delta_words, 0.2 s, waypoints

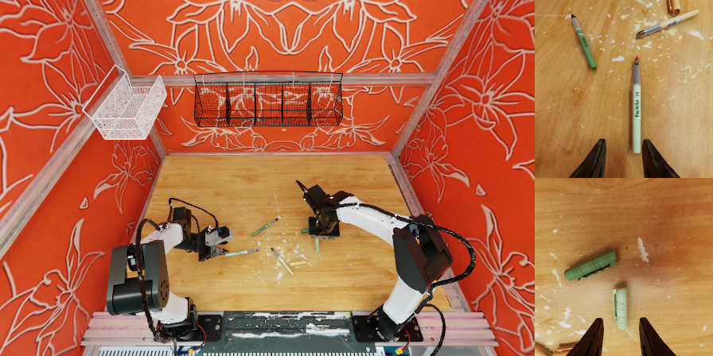R 182 826 417, -2 99 11, 100 3 -7, 34. L -160 832 375, 71 69 16, 19 4 -98, 34. Camera 877, -1 77 64, 100 1 0

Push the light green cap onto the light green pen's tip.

R right 3 down 4 near 3 tipnear 1 tipright 1 close 1 L right 8 up 1 near 8 tipnear 2 cw 1 tipright 3 close 1
